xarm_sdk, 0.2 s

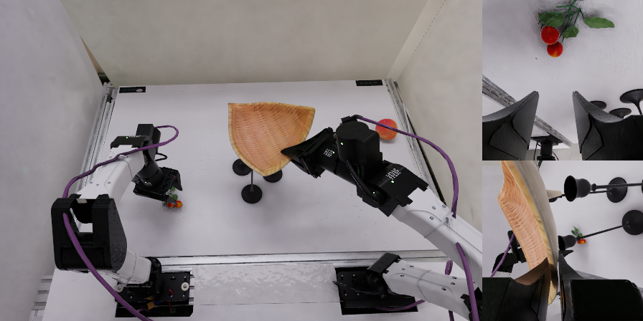R 274 -63 282, 72 52 -46, -25 -42 -87, 8. L 249 259 89, -1 -4 -100, 96 -29 0, 44. Camera -97 42 888, 50 2 -87, -1 -100 -2
right.set_servo_cartesian([274.1, -63.4, 282.2, -118.0, -9.8, -48.7])
right.set_gripper_position(78)
left.set_servo_cartesian([248.8, 259.0, 89.0, 179.8, 2.3, 73.0])
left.set_gripper_position(431)

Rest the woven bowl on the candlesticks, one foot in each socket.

right.set_servo_cartesian([278.6, -55.1, 296.1, -113.1, -8.6, -49.9])
right.set_gripper_position(0)
left.set_servo_cartesian([248.9, 268.6, 77.3, 180.5, -0.2, 73.0])
left.set_gripper_position(438)
